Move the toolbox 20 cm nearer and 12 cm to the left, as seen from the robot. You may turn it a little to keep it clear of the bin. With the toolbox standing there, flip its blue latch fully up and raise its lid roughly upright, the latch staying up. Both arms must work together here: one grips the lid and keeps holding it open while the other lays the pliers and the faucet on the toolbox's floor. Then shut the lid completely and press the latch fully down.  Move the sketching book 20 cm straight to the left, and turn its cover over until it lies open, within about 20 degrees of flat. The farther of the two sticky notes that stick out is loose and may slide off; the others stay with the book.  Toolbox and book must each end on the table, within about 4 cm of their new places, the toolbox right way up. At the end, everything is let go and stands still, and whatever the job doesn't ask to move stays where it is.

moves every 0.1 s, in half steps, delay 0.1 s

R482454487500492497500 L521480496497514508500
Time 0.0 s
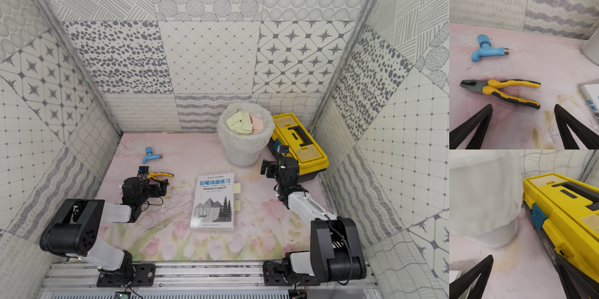C551 R553681383500542591600504498094 L423707374519550584598485487094

R464408471499486496500 L543462493494528514500
R471370472500482494500 L563448488488542525500
R484352483500480494500 L580444483482552531500
R521412513486480494500 L586466469473560536500
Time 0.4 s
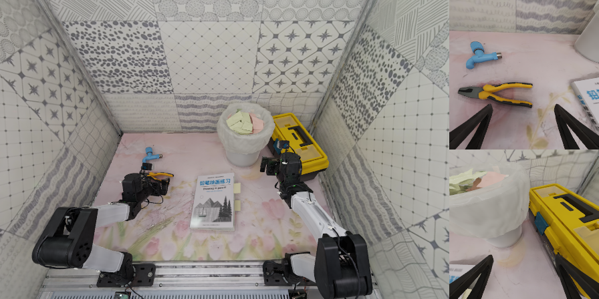C551 R550667381496540592600503503094 L428701374524553581597491477094

R546476537471478492500 L586488454465564539500
R565516554468476492500 L585514445456568541500
R562526560470472495500 L585526442454570541500
R555518561480468497500 L585524442455572540500
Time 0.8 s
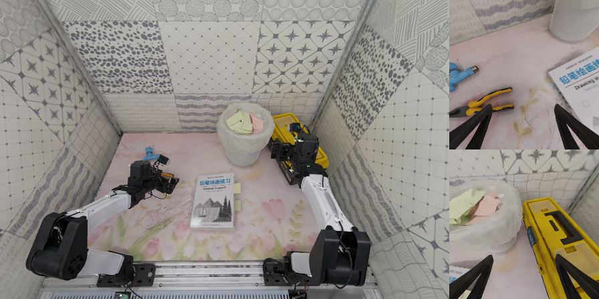C551 R561658389493547588600501507094 L442695371536567565586503449094

R550504568487466495500 L581518437458572537500
R543510575490466495500 L578500437464574531500
R539518579492466497500 L578488440467576529500
R522528576492470497500 L574486441470574526500
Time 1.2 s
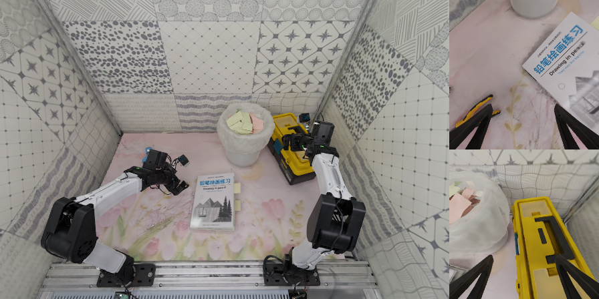C551 R574660401485554583598499518094 L456695366540583539562506422094

R506534571492472497500 L571488441470574523500
R493522542493478498500 L560490441471568522500
R487508518497484500500 L553490445473562518500
R484498498499490501500 L543490449476552515500
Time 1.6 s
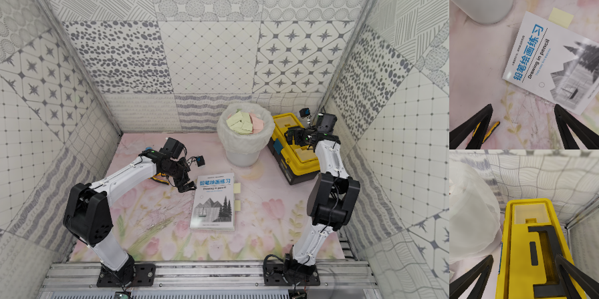C551 R578666412479557579596499527094 L467691361540590517532503405094

R487492498501492501500 L535490453478546512500
R490486501503496500500 L521496461483532508500
R491480503506498497500 L509500466484520504500
R493480501 L502504470487512501500
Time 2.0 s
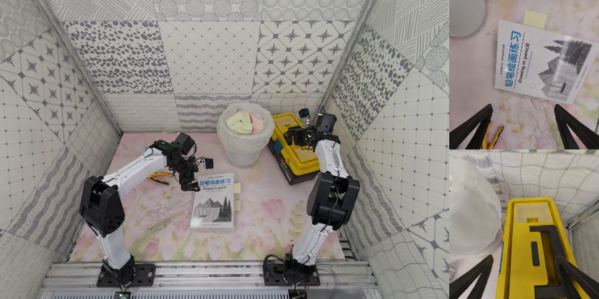C551 R578666412478558579596499528094 L472689358536593504513499401094

R493480501 L503502477489508500500
R493482501 L502498493496504498500
R493482501 L499494501501500499500
R493482501 L499494501
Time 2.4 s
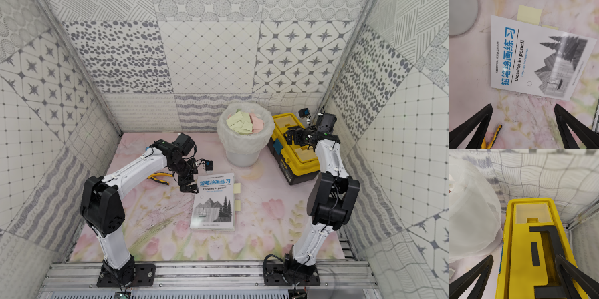C551 R578666412478558579596499528094 L472690356535594502511498401094

R492482500 L500494500
R492482500 L499494499
R492482500 L499496496
R493484501 L499496496
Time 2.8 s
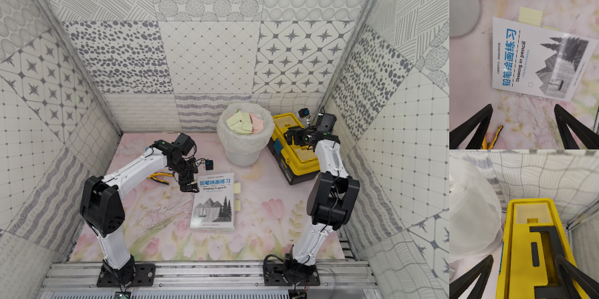C551 R578666412478557579596499528094 L472689357535594503511499401094

R494484500 L499496496
R494484500 L499496496
R494484500 L497496494
R494484500 L499496496
R494484500 L497496494
R494484500 L497496494
R494484500 L499496496
R497486500 L499496496
R500490500 L499496496
R500492500 L499496496
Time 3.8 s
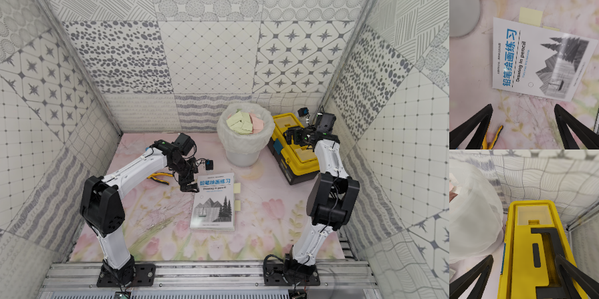C551 R577665412478557579596498529094 L472689357535593503511499401094

R500492500 L497496494
R500492500 L499496496
R500492500 L499496496
R500492500 L499496496
R500492500 L499496496
R500494500 L499496496
R500496500 L499496496
L499496496
L500496497
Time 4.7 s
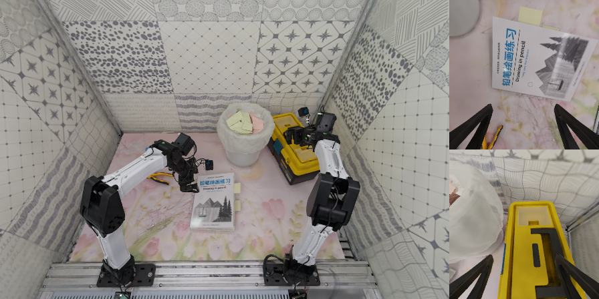C551 R577664412478556580596497529094 L472690357535594502511498401094

L499496499
L500496500
R496518507497498500500 L531500498503504500500
R493536513 L560506496503506500500
R488554517494496500500 L585512500506506500500
R491560517493496501500 L576518505
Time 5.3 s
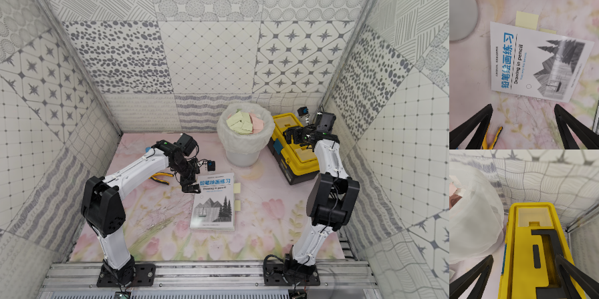C551 R576664412478555580596496529094 L476689356535594502509499400094

R494574514490496504500 L573526505503500500500
R497584514489498502500 L575526504501500499500
R495588515489496502500 L589522501503502497500
R494576514490496504500 L574518502
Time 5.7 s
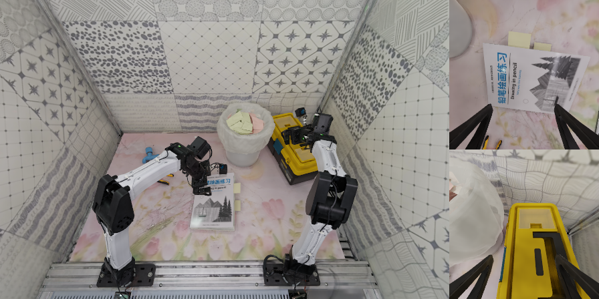C551 R575667414477555580595495531094 L487691354536593502505500400094

R495570510490498504500 L572520501501502499500
R497566506490498504500 L574520499501502499500
R496570504490498504500 L588522497
R497566503490498504500 L568522494500502500500
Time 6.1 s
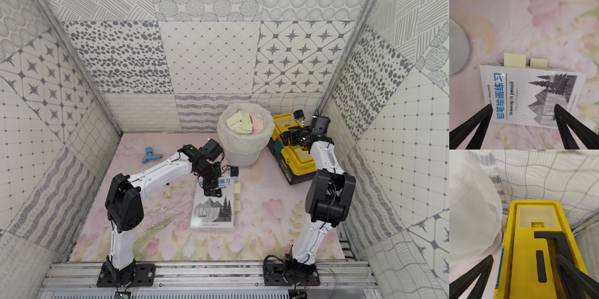C551 R575670415476555580595495531094 L498692353537593502501501400094

R496570501490498504500 L568526491499502501500
R496572501490498504500 L571530491497502503500
R496574501490498504500 L580532488498504504500
R496566501490498504500 L580552480495506510500
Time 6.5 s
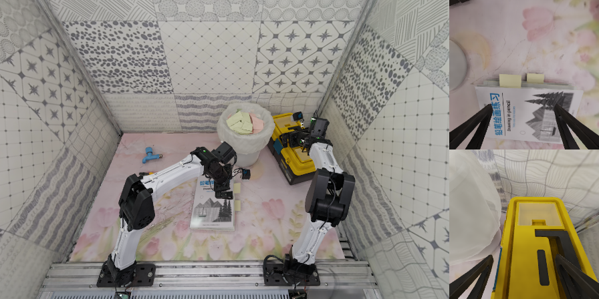C551 R575673415476555580595495531094 L510693351538592501498502400094

R496560501490498504500 L573566478495504515500
R496552501490498504500 L556566486497502517500
R497546500490498504500 L533584491498498524500
R496542498489498505500 L516596493499498528500
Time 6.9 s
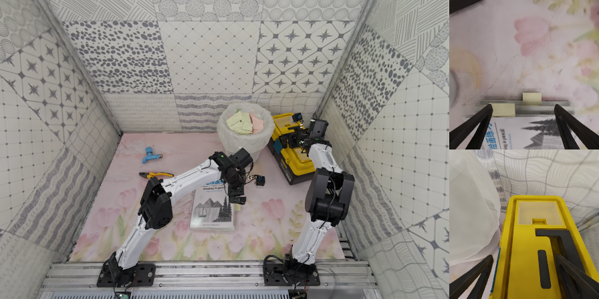C551 R575675416476554581595495531094 L522699348535594499493501400094

R496542498489498505500 L506578497501496524500
R496542498489498505500 L500586497501496527500
R497542500489498505500 L496590498501496530500
R496542498489498505500 L499574501501498524500
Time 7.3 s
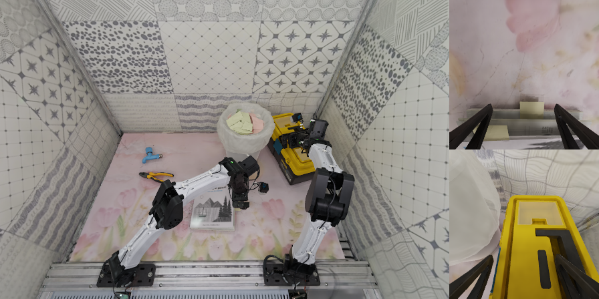C551 R575675416476555580595495531094 L523710347524597499493500400094

R496538498490498504500 L480552505504498519500
R496530498493498504500 L463524510505498511500
R501520499496500504500 L453510511507500510500
R507512502497502503500 L456488514510500507500
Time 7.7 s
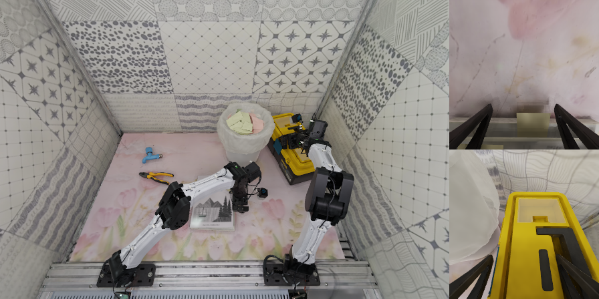C551 R575676416476556580595495532094 L520719346514599498493499400094

R506512500 L446476515510500513500
R506512500 L425484508505498523500
R506512500 L412498509504498521500
R506512500 L398506508504498519500
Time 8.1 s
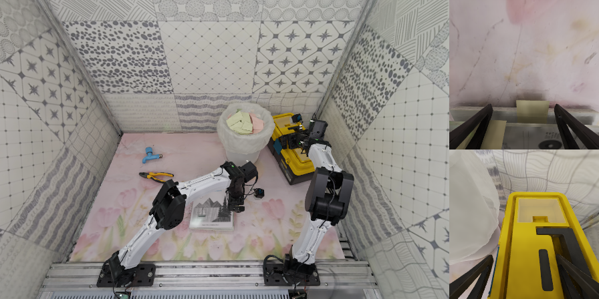C551 R575676416476556580595495532094 L515716346512599500492501400094

R506512500 L385508509502498514500
R506512500 L384506511504496510500
R504512502 L412506512504498507500
R501512501 L419506508504500507500
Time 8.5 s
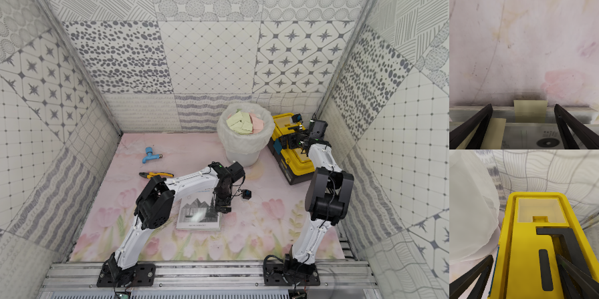C551 R575676416476556580595495532094 L500716345508600500493500400094

R501510501 L419508505
R500508500 L428508502503502506500
R500508500 L421508503500500508500
R500508500 L423510503498500507500
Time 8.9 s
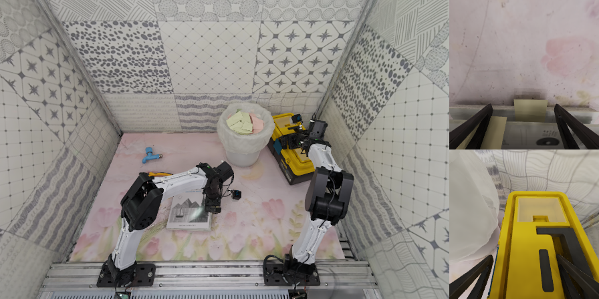C551 R575677416476556579595496532094 L490716345509600501493502400094

R500508500 L439510500498500507500
R500508500 L455508499500500508500
R500506500 L497504491494500508500
R500506500 L527498482488500508500
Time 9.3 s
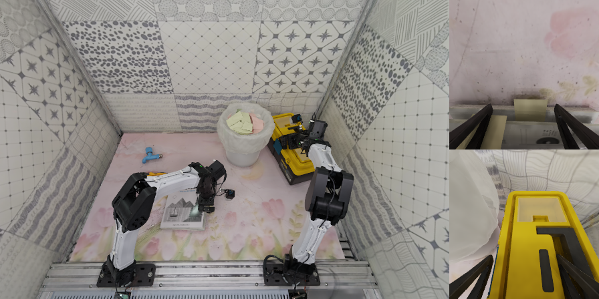C551 R575677416476556579595496532094 L485716346509600501493502400094

L526468487490500501500
L517450492493500493500
L499436490493498487500
L495436494496498487500
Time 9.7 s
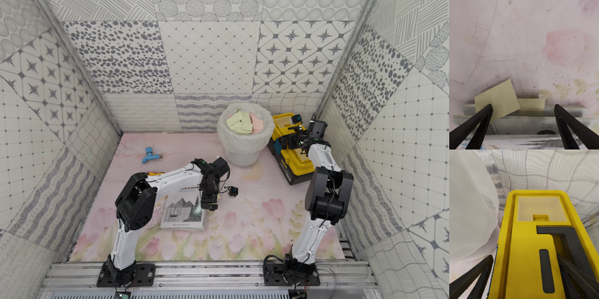C551 R575677416476556579595496531094 L488711346510600499492500400094

L500418500501500480500
L503418503501500477500
L503426500499502479500
L503436497498502480500
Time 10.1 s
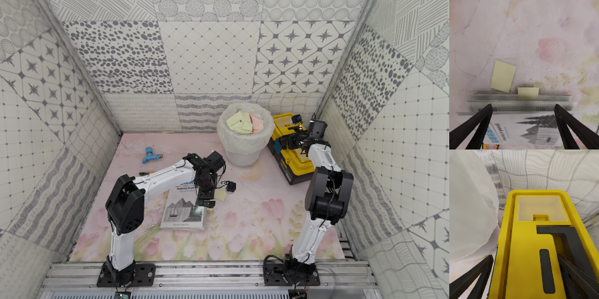C551 R575678416476556579595497531094 L487701346517598499493501400094

L504446496498502483500
L504456496498502486500
L506464497499502490500
L506472500500502492500
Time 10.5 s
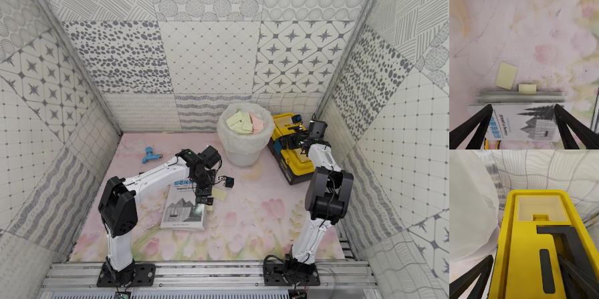C551 R575678416476556579595497531094 L487694345524597499493500400094

L504478502499502493500
L503482500499500493500
L504482502500500494500
L504490502
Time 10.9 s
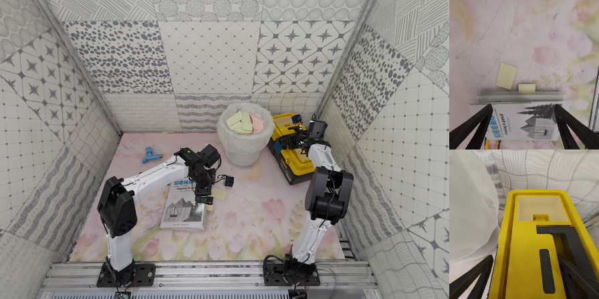C551 R575678416476556579595497531094 L488693345525597498493500400094

L506496500499500496500
L507502499499500499500
L507508499
L506512497497500500500
L504512499
L504512499
L504512499
L503512500
L503512500
L503512500
L504512499
L504512499
L504512499
L503512500
L501512499
L501512499
L503512497
R501498499500500500460 L503510500
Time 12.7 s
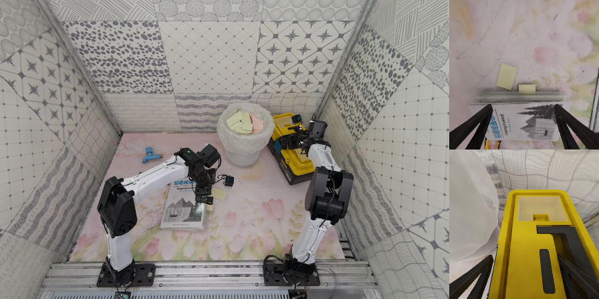C551 R575678416476556579595497531094 L488693345525597498493500400094

R502496496500502500460 L503508503499498501500
R501466501507500499460 L503508503
R504438507516498496460 L503508503
R508408512524496494460 L503508503
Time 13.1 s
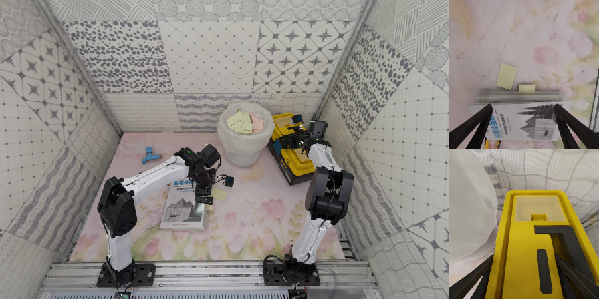C551 R575678416476556579595497531086 L488693345525597498493500400094

R508406512526496492490 L503508503
R510388507530502491490 L503508503
R510370502536510491490 L503506503
R508374485536516491490 L503506503
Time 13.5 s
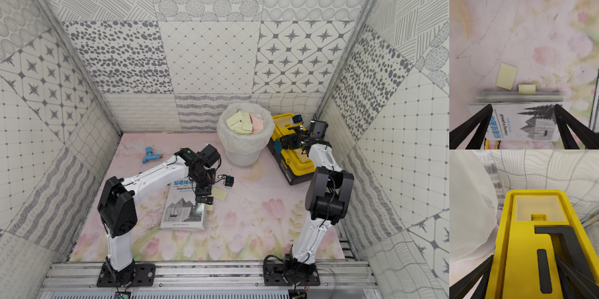C551 R575678416476556579595497531086 L488693345525597498493500400094

R504376466534522493490 L503506503
R504376455534528493490 L501502504
R507378455537530493490
R505378459537532493490
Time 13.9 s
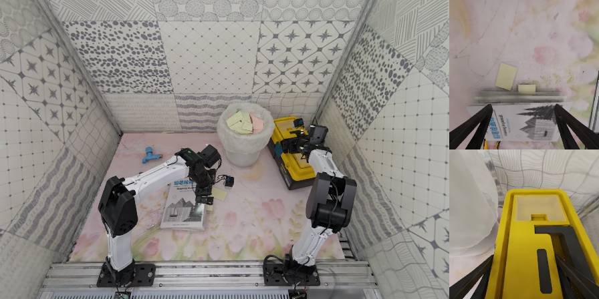C551 R575678408483557580597497523086 L488693345525597498493499400094

R505380462540532493490
R504380463540534493490 L515500510500496486494
R502382465540534493490 L529496519501492472494
R500382465541534494490 L547496527501490458488
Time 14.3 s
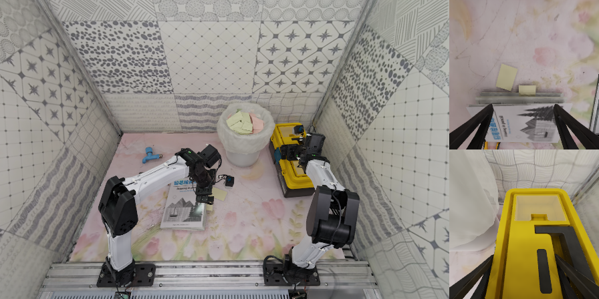C551 R574678400492558581599497512086 L488694345525597498493500400092

R497384465541534494490 L556490533501488449491
R493390460538536494490 L565490537500490445487
R490394457537536495490 L574490540500490442491
R486400456536536494490 L578498542499494441486
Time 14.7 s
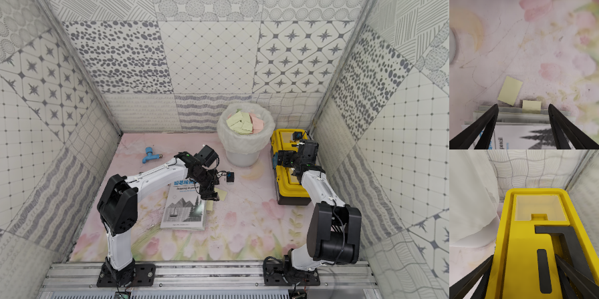C551 R570678389504558581600496498086 L496697350545589498500498400074

R483406453534536495490 L578514539497496442490
R480410453533538497490 L578516539497500442486
R476414451533540497490 L578508539497502442490
R473418448531540495490 L579492543500504439485
